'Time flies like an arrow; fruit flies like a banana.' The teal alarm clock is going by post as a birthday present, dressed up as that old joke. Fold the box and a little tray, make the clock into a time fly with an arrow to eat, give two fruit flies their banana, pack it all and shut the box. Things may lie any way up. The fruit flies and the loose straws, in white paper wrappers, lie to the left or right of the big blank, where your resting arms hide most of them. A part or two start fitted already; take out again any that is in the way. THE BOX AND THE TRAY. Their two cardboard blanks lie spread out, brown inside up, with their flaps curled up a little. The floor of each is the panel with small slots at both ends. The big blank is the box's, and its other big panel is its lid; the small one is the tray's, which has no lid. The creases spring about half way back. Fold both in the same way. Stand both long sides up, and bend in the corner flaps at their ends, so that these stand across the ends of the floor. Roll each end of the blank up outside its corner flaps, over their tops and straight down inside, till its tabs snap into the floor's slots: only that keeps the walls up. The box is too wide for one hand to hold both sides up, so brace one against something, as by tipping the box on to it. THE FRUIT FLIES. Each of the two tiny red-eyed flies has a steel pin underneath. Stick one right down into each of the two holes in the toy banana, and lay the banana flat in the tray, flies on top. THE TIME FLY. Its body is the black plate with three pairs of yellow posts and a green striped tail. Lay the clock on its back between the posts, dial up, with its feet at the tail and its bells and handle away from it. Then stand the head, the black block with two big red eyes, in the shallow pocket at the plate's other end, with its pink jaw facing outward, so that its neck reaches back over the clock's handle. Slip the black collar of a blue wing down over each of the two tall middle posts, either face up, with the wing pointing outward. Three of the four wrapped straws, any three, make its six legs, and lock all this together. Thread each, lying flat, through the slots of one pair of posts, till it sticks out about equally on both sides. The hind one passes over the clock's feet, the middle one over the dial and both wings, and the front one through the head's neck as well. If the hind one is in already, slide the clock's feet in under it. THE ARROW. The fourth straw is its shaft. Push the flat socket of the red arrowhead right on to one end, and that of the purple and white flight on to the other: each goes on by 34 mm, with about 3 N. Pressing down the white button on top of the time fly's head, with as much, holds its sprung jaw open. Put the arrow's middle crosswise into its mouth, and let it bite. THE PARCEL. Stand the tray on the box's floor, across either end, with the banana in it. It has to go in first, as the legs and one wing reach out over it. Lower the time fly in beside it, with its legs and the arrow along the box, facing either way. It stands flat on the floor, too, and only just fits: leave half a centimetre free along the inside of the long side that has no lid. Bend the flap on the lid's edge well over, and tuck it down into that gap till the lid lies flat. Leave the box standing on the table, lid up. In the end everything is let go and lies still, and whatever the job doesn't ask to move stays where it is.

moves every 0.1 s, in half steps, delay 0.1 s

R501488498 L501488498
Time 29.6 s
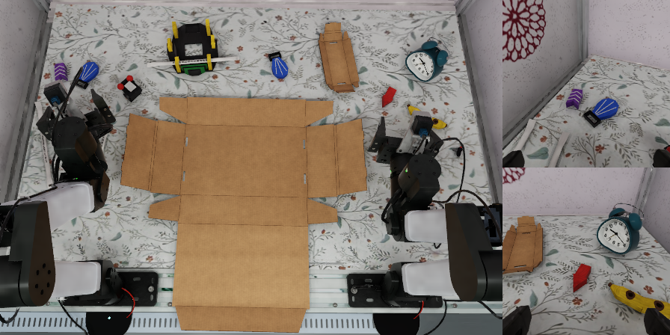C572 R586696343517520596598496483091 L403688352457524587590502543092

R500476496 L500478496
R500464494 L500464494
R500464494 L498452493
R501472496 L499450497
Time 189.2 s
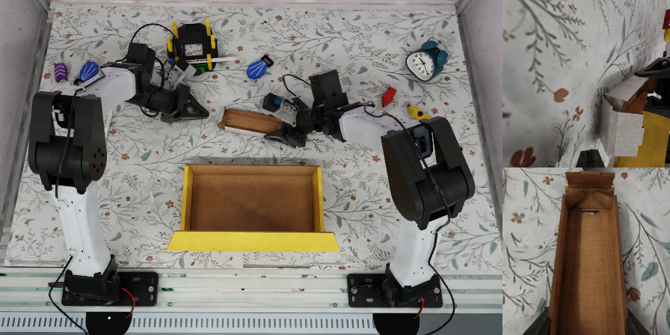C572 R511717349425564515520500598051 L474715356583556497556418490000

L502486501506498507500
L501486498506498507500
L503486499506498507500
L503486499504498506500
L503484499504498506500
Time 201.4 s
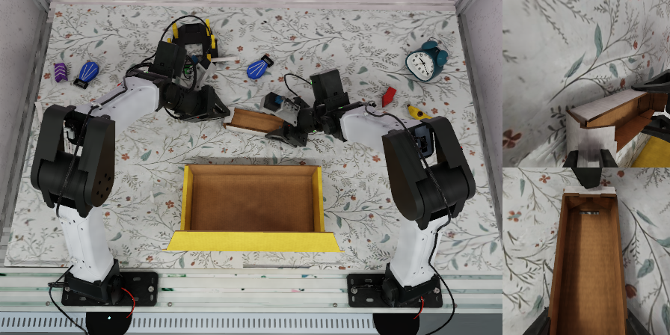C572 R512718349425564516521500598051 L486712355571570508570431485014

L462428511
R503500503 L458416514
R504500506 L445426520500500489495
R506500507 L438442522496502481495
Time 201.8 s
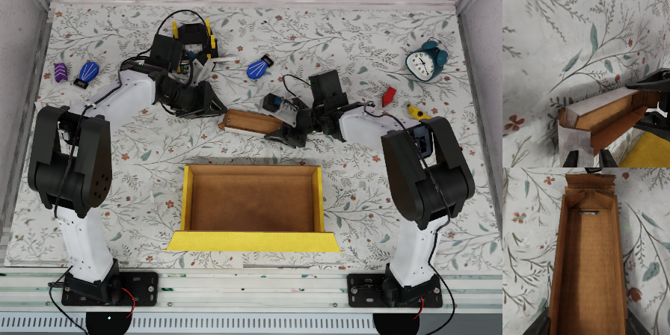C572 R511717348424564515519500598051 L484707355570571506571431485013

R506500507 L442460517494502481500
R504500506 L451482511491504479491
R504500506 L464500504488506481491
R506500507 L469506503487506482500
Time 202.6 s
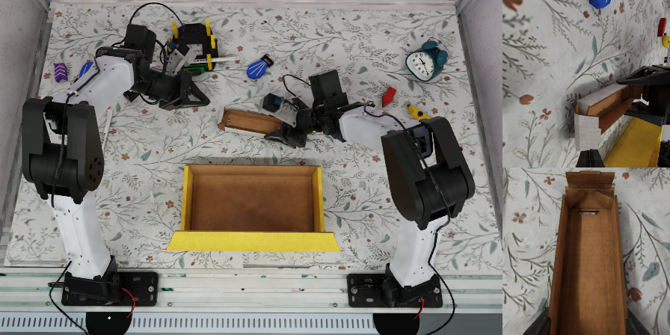C572 R511717348424564515519500598051 L475705359579562502561422486000

R504500506 L469494508492500486500
R504500506 L473494503493500489500
R504500506 L478488502495498490500
R504500506 L481486504495498492500
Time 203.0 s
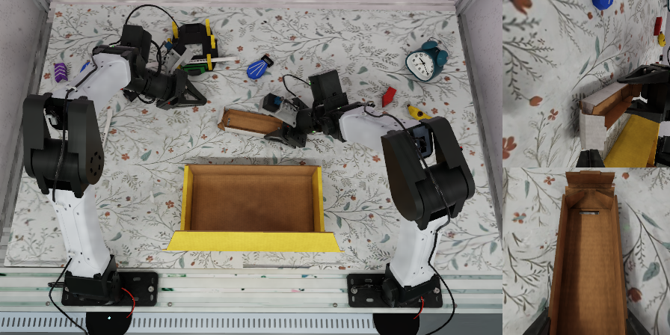C572 R511717348424564515519500598051 L474706360581559500558420486000

R504500506 L481486506495498492500
R504500506 L481486506496498494500
R504500506 L479488505496498494500
R503500503 L479490505496496494500
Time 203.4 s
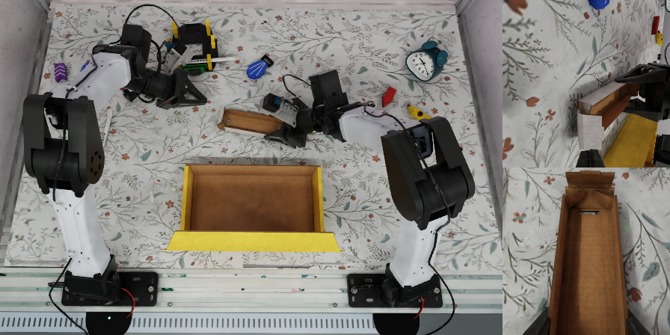C572 R511717348424564515519500598051 L474705360581558499557419486000

L479490505496496494500
L479490505496496494500
L479490505496496494500
L479490505496496494500
L479490505496496494500
L481490504496496494500
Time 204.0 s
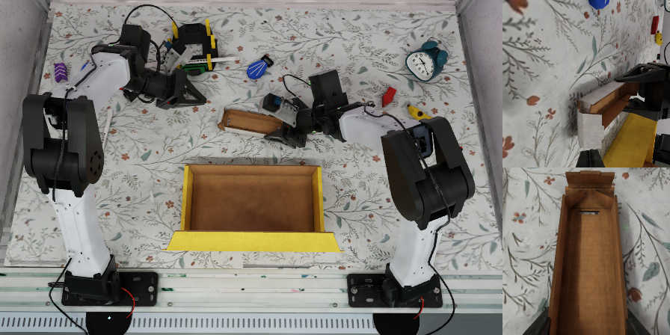C572 R511717348424564515519500598051 L473705360582558499557419486000

L489494502
L498496499
hold
hold
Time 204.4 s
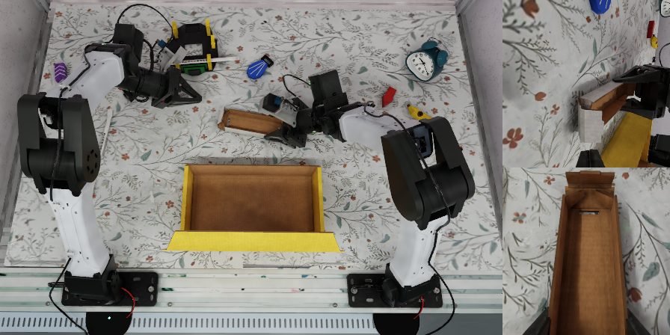C572 R511717348424564515519500598051 L471704361583556500556418488000

hold
hold
hold
hold
hold
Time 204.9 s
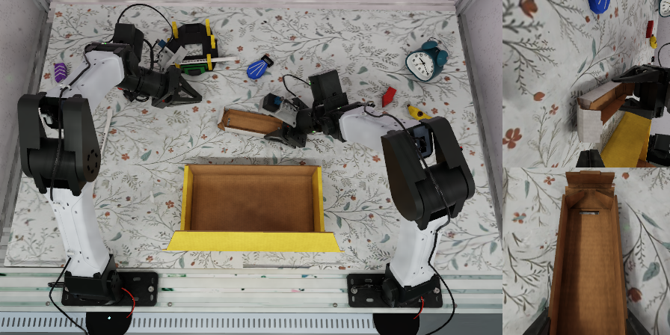C572 R511717348424564515519500598051 L471704361583556500555418488000

L499514491
L497528484
L502538477
L505540476
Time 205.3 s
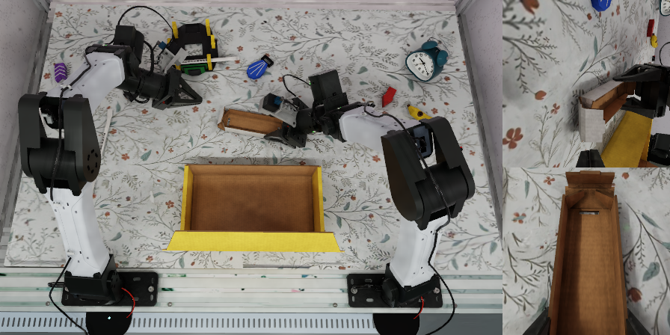C572 R511717348424564515519501598051 L471705360583556500555417488000

L505526487
L508514495506500502500
L511510498505498504500
L515512493
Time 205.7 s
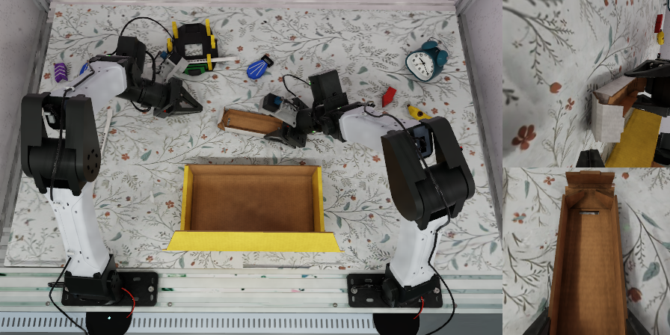C572 R511717348424564515519501598051 L471710357583556499555417489000

L514514490502498507500
L513512494502498507500
L510510495503498508500
L505508498503496508500
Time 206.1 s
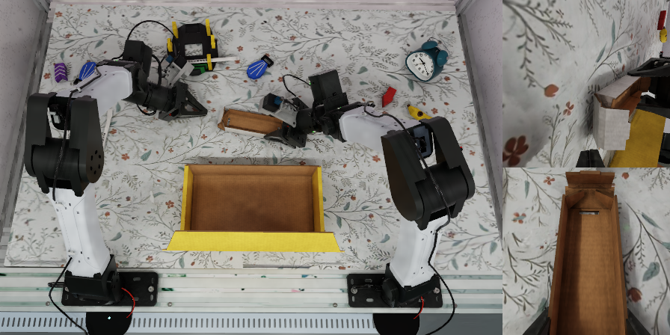C572 R511717348424564515519501598051 L473712356583556498555417489000

L501508496502496507500
L498502499502496507500
L497498501503496508500
L498498499502496507500
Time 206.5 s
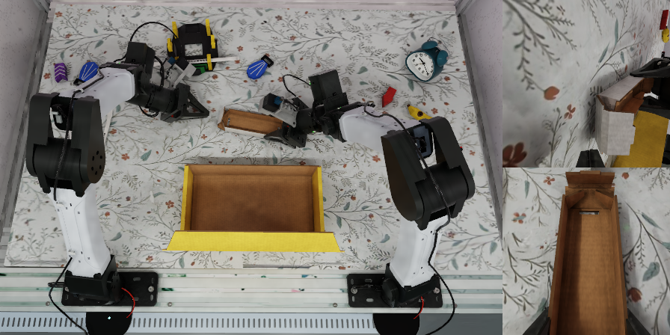C572 R511717348424564515519501598051 L474714356583556498556418489000

L498498499502496507500
L498498499502498505500
L508498497502498505500
L517498494504498506500
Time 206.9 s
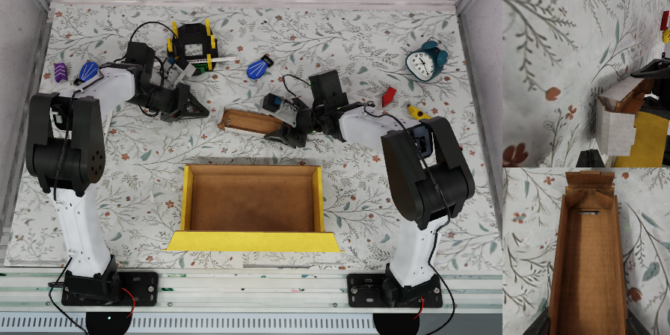C572 R511717348424564515519501598051 L474714356583556499556418489000

L524496494502498505514
L522492493502498505506
L517484500504496506500
L515480501505494508500
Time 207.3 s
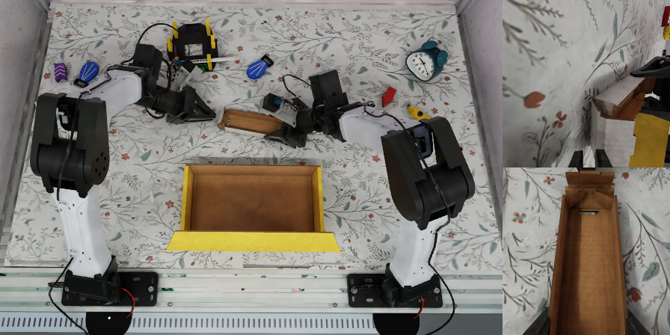C572 R511717348424564515519501598051 L478715354583556497556418489006

L517474500507494511500
L513474501507496509500
L506474502508496507500
L498480506507494505500
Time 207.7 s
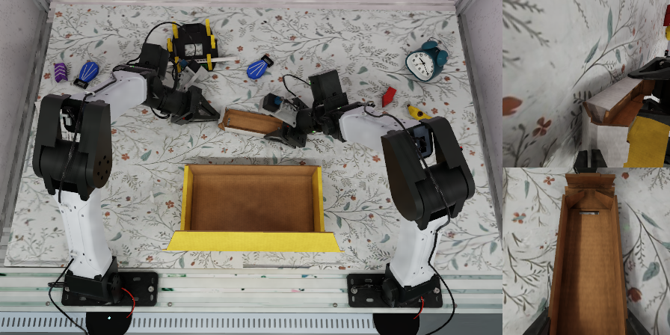C572 R511717348424564515520501598051 L481714354582558497557419489003

L498482506507494505500
L498482506507496505500
L497482503507496505500
L497480503509496505500
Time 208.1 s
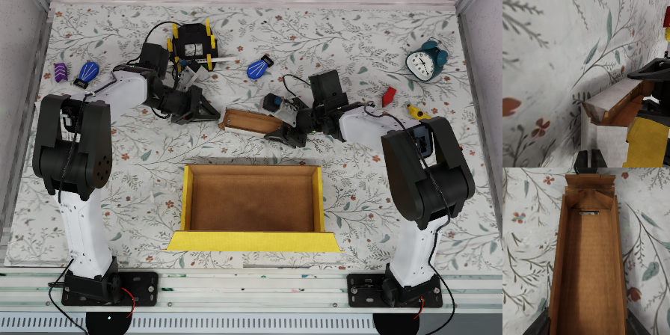C572 R511717348424564515520500598051 L481714354581558497557419490003

L497480503507496505500
L497480503507496505500
L497480503507496505500
L497480503507496505500
L497480503507496505500
L498482506507496505500
L500490504505498504500
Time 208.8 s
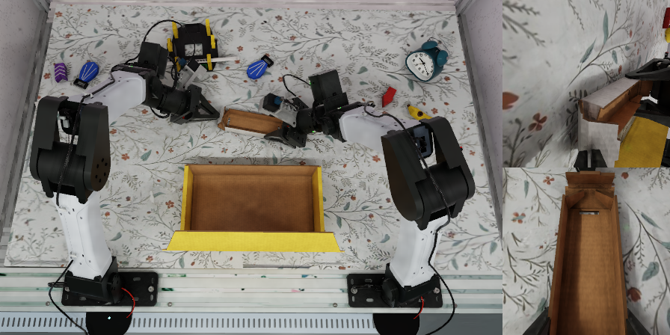C572 R511717348425564515520500598051 L481713354581559498558419489003

hold
L501506498
L501506498
L501506498
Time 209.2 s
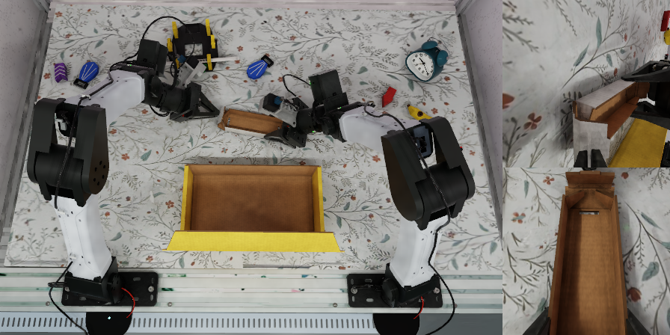C572 R511717348425564515520500598051 L481711355580560500559420488003

L501506498
L501506498
L501506498
L501506498
L501506498
L501504498
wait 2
L505504498500500500508
L510504497499500502508
L514504497501500503512
L516502497501500503508
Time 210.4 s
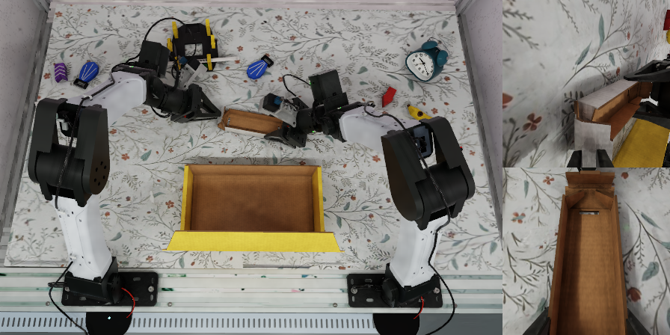C572 R511717348425564515520500598051 L482712354580560500560421488012

L515502499502498505511
L515502499503498508508
L517502500505498508500
L516502502510496514500
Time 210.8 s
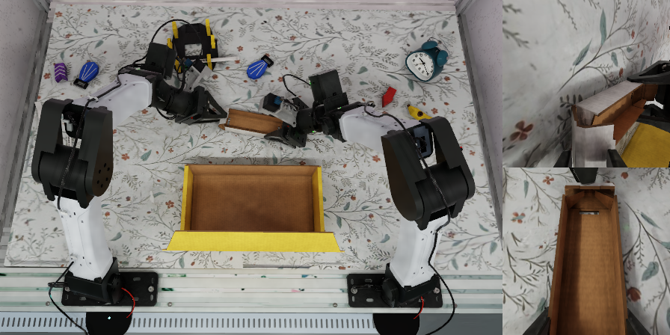C572 R511717349425564515520500598051 L484713353578563500562423488025

L514504503512494519500
L511502504511494517500
L507500505507496509500
L505498504505498504500
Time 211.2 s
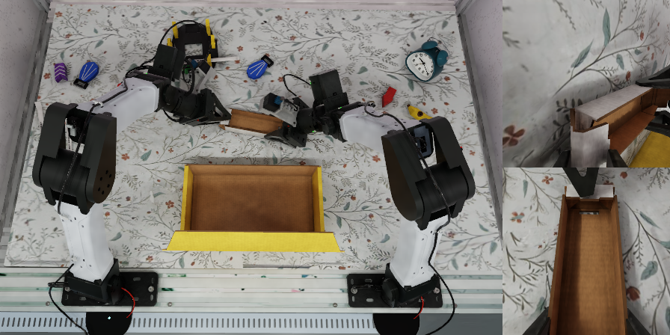C572 R511718349425564515520500598051 L486714353572569505569429486025

L503496503
L503496503
L501496503
L501494503
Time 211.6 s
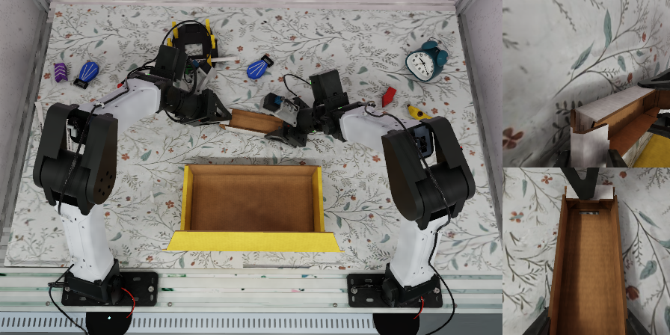C572 R511718349425564515520500598051 L486714353571570505570430486025

L501494503
L501494503
L501494503
L501494503
L501494503
L501494503
L501496503
L501496503
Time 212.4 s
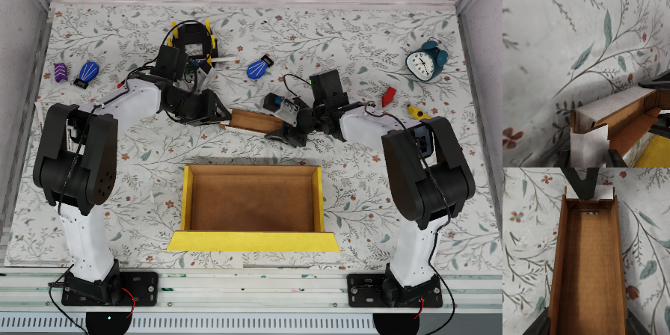C572 R511718349425564515520500598051 L486714353571570506570430486025

L503498503506498507500
L505500504509496516500
L505504504512494524500
L505506504515492527500
L503506503517492528500
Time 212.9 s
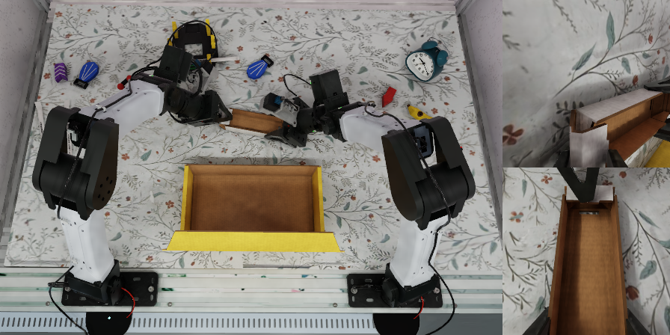C572 R511718349425564515520500598051 L486714353565576510576437484025

L502508505517492528500
L502508505515494527500
L502508507515494527500
L500510506517494530495
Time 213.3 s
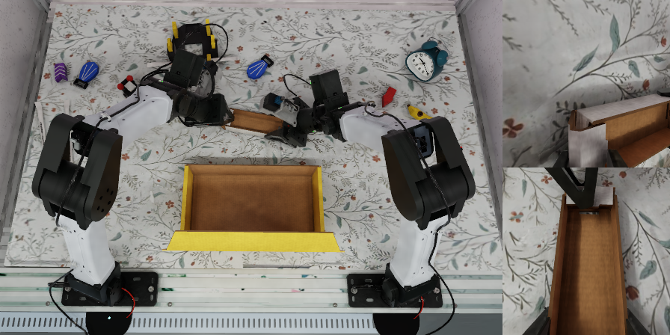C572 R511718349425564515520500598051 L487715353553583518585450482025

L498508506517494530495
L497508507517494530495
L497508507517494530500
L497508507518494530500
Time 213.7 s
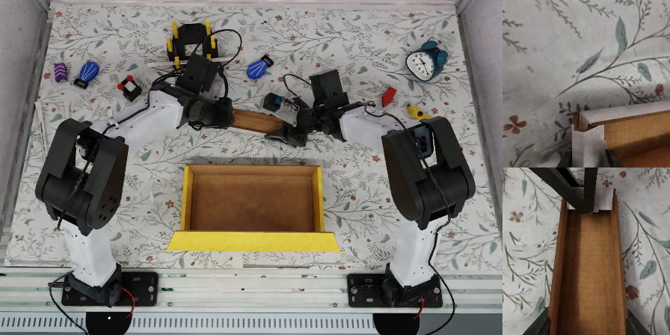C572 R511718349425564515520500598051 L487715353539588526591465480021

L497508507518494530500
L495508507518496530500
L495508507518496530500
L495508509517496528494
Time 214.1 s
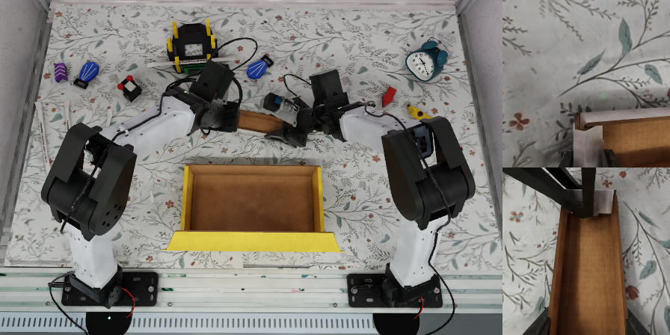C572 R511718349425564515520500598051 L487716353526590534596481478019

L493510508517496528494
L495510509516498525493
L497510507514498525500
L497510507511500517500
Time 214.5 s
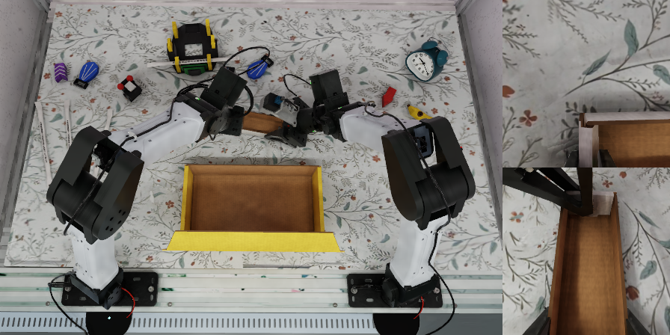C572 R511718349425564515520500598051 L487716353515590541597493479013

L499512508507500511500
L499512508504500506495
L499512508502500505495
L502514507500500504495
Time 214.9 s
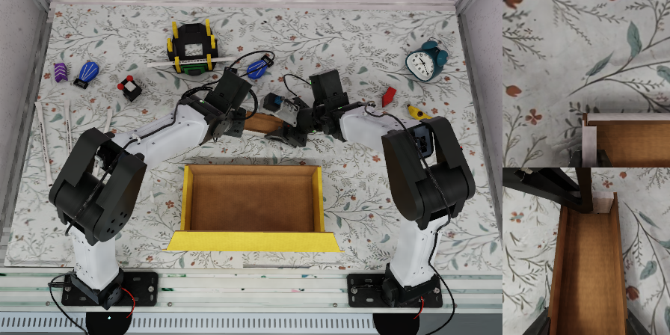C572 R511717349425564515520500598051 L487715353510589544598500479009

L502512507501500503495
L502514507501502503495
L502514507501502503504
L502514507
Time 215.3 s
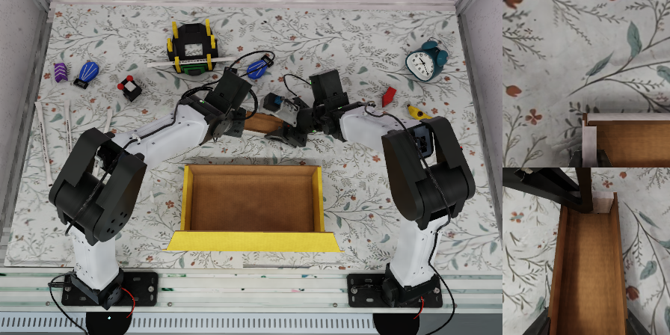C572 R511717349425564515520500598051 L487715353510589544598500479009

L502512507
L502514507
L502512507
L502512505
L502512507
L502512507
L502512507
L502512507
L502512507
L502512507
L502512505
L500510504
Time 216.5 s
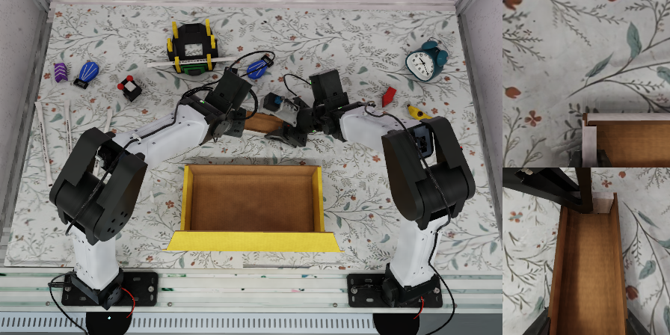C572 R511718349425564516520500598051 L487716353510589545598500479009

L500508504
L500508504
L500508504
L501510503
L500510504
L500508504
L501508503
L500508504
L501508503
R500498500499500502514 L501508503
L500508504
R498500499499500502516 L499510502
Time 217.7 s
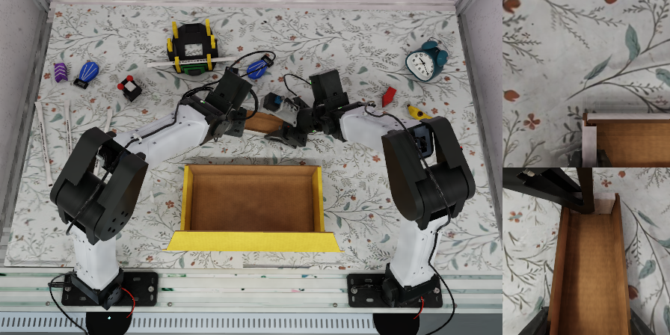C572 R511718349425564515520500598060 L487716354510588546598500478009

R500500500500500500508 L495510496
L496510494497498503500
L494510493494496504500
L492510493494496504500
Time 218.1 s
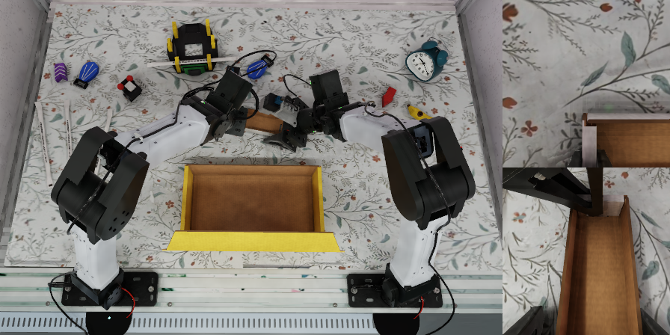C572 R511717348424564515520501598071 L488716355511588547597500477009

L492510493495496502500
R507478503 L492510493495496502500
R515456501 L492510493495496502500
R523440500499502491500 L493510491495496502500
R531426503499502485500 L493510491495496502500
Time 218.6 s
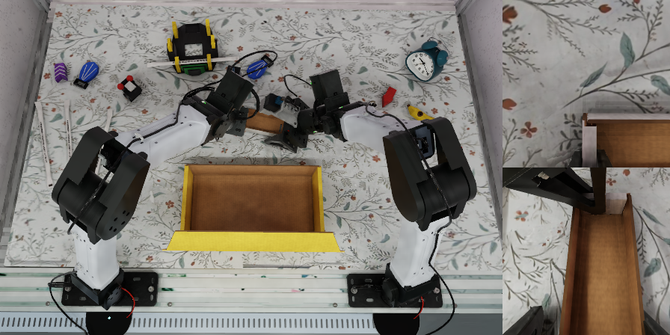C572 R513717347426565514520503598072 L488716355511588547597501476009

R530428505500500472500 L488510493495494502500
R529438507500498466500 L485510494492494503500
R521456506504496474500 L484510492492494503500
R521468501502496471506 L484510492492494503500
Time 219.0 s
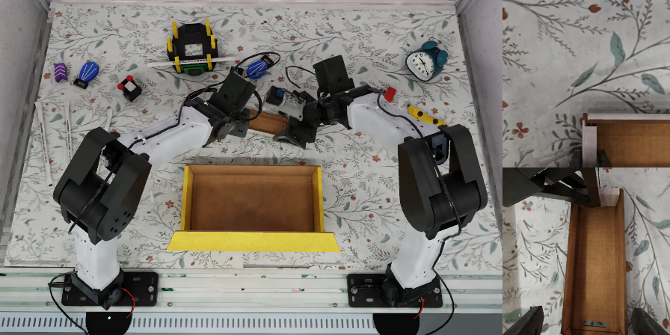C572 R517711347434575511522505597072 L489716355512587547597501475009

R519472501502496473506 L484510492492494503500
R514464509504496472500 L484510492492494503500
R512464513505496474500 L484510492492494503500
R514474509504496474500 L484510492492494503500
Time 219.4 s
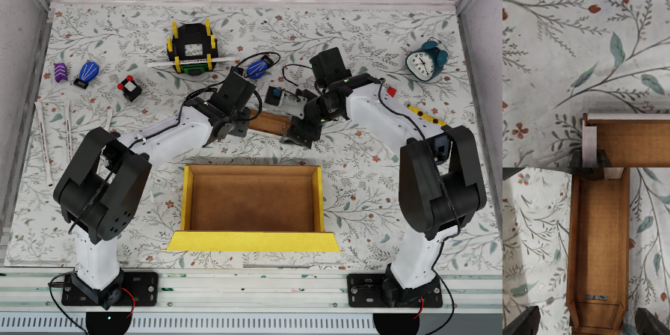C572 R522710346449586508522505597077 L490716355512587547597501475009

R517480506500496472500 L484510492492494503500
R512486507502496477500 L484510492492494503500
R505490510503496486500 L484510492492494503500
R499492508504496495500 L486510492495494502500
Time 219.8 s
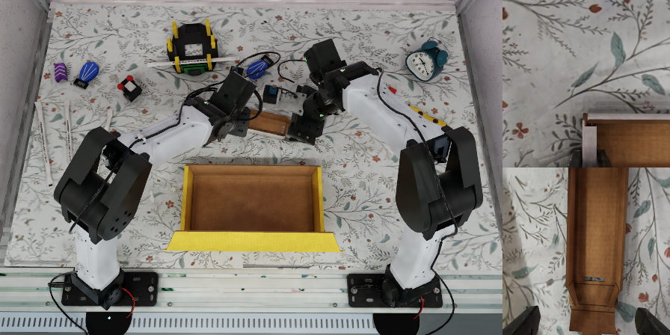C572 R524707345461592506522503597077 L489716355511588547597501476009

R493490512 L486510491495496502500
R488486519507498503500 L486510492494496504500
R486486520507498503500 L486510492494496504500
R486486520509498505500 L486510492494496504500
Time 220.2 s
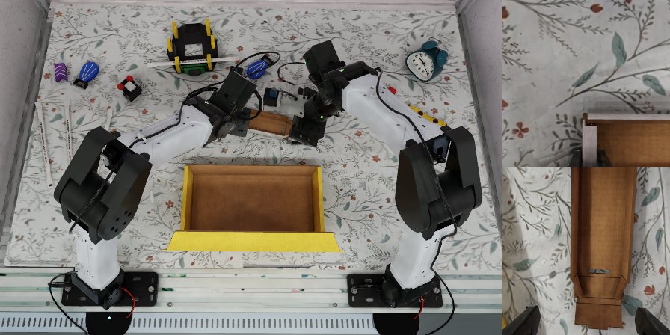C572 R526708344464593505522504597077 L489716355511588547597500476009

R485486522509496505500 L486510492495496502500
R483484521509496505500 L486510492495496502500
R483484521509496505500 L486510491495498502500
R483484521509498505500 L486510491494498504500
R483484521509496505500 L486510491494498504500
R483484521509496505500 L486510492495498502500
R483484521509496505500 L486510491495498502500
R487498523509500505500 L486510491494498504500
R491510524509500505500 L486510491494498504500
R492512521507502505500 L486510491495498502500
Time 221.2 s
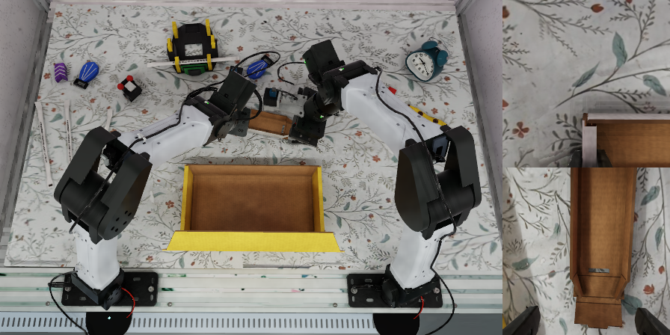C572 R526708345465593505522503597077 L489716355511588547597500476009

R494520517505502504500 L486510492495498502500
R496524511505502504500 L486510491494498504500
R498522510 L486510491494498504500
R496520511 L486510491494498504500
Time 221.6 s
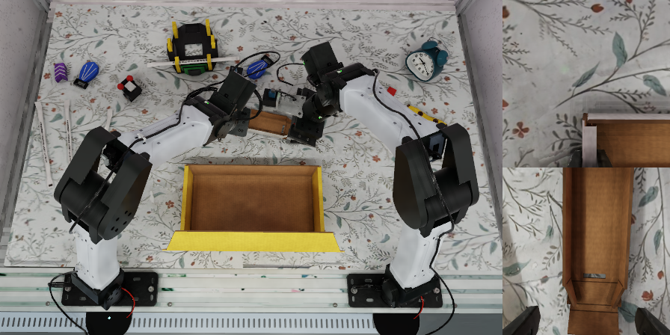C572 R526711345464593506522503597077 L489716355511588547597500476009

R493516512505502504500 L486510491495498502500
R493514512505500504500 L486510491494498504500
R494516511 L486510491495498502500
R494518511 L486510491495498502500
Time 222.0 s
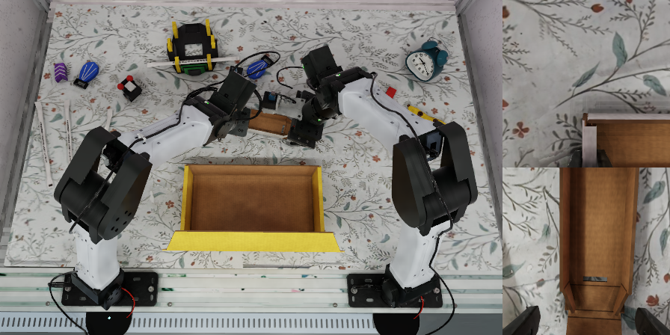C572 R526713346464593506522502597077 L489716355511588547597500476009

R493516508 L486510491495498502500
R495512509 L486510491494498504500
R495506509 L486510491495498502500
R495504509 L486510491495498502500
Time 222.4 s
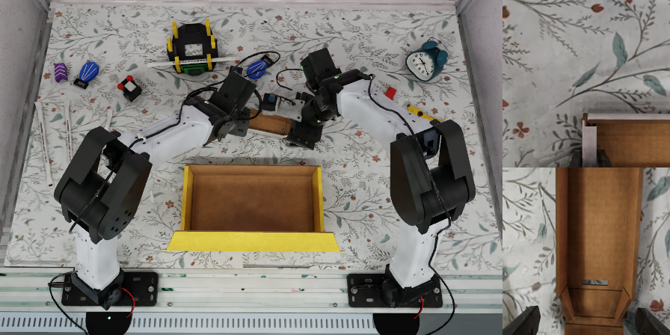C572 R526715346464593506522502597077 L489716355511588547597500477009

R495504509 L486510491495498502500
R495502507 L488510491495498502500
R497502507 L488510491495498502500
R495502507 L488510491494498504500
R495502507 L488510491496498505500
R495502507 L488510491496498505500
R497502507 L488510491494498504500
R497502507 L488510491494498504500
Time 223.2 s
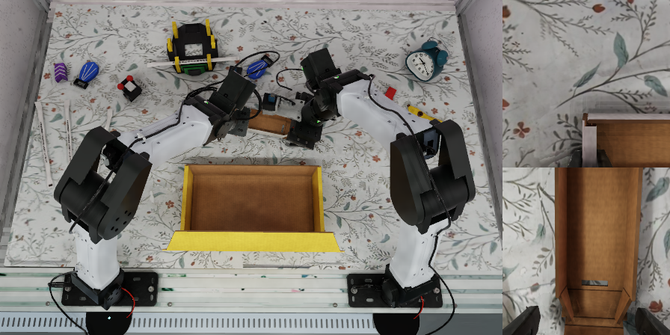C572 R525716346464593506522502597077 L489716355511588547597500477009

R495502507 L488510491496498505500
R496502505 L488508491496498505500
R496502505 L488510491496498505500
R496502505 L488510491496498505500
R496502505 L488510491496498505500
R494502504 L488510491496498505500
R494502504 L488510491496498505500
R496502505 L488510491496500505500
R496502505 L488510491496500505500
R496502505 L490508492
R496502505 L490508492
R496502505 L490508492
R496502505 L490508492
R497502503 L490508492
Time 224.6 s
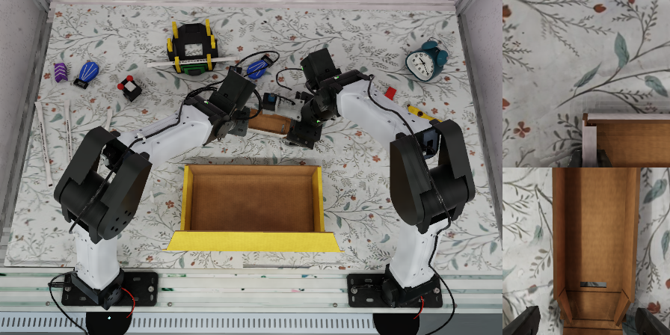C572 R525716347464593507522501597077 L489716355511588547597500477009

L492508493
L492508493
L492508493
R498500499499500502479 L489508494
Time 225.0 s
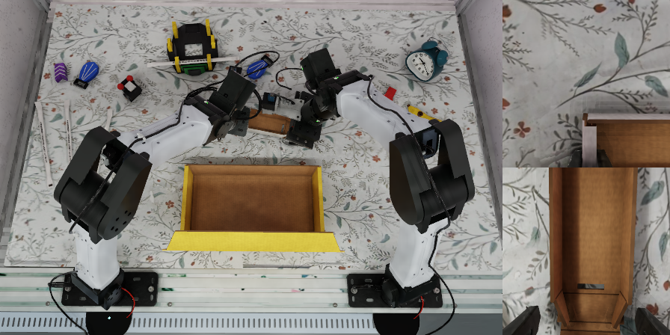C572 R525716347464593508522500598077 L489716355511588547597500477009

R498498499499500502479 L491508495
R498498499499500502488 L492508493
L492508493
R496498499 L491506495
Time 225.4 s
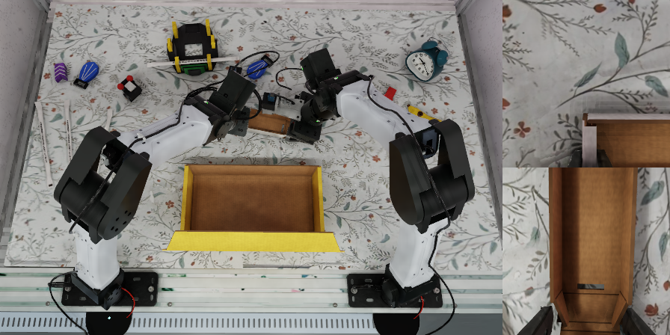C572 R525716347464593508522500598057 L489716355511588547597500477009

R496498499 L492508493
R496498499499500502491 L492508493
R496498499499500502491 L491508495
R495498496497500501486 L492508493
R495500496497500501488 L492508493
R495500496497500501479 L492508493
